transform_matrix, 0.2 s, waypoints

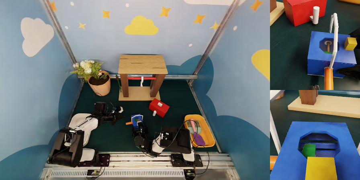R 228 14 49, 93 24 -27, 24 -97 -1, 74. L 264 128 121, 23 -88 -42, -96 -28 5, 0. Camera -105 57 884, 64 -2 -77, 0 -100 2
right matrix: 0.266 0.244 0.933 0.228 0.060 -0.970 0.237 0.014 0.962 -0.007 -0.272 0.049; gripper: 0.074
left matrix: 0.166 -0.958 0.233 0.264 -0.393 -0.281 -0.876 0.128 0.905 0.053 -0.423 0.121; gripper: 0.000

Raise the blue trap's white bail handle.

right matrix: 0.266 0.253 0.930 0.226 0.060 -0.967 0.246 0.016 0.962 -0.010 -0.272 0.048; gripper: 0.057
left matrix: 0.102 -0.967 0.234 0.259 -0.369 -0.255 -0.894 0.136 0.924 0.005 -0.383 0.137
